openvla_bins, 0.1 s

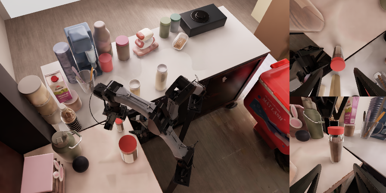R -74 163 1266, -99 -4 14, 10 -85 51, 77. L -146 112 1177, -1 59 81, -96 -24 16, 74. Camera 1209, 0 -53 -85

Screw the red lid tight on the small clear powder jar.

128 128 128 128 128 128 210 128 128 128 127 127 129 208
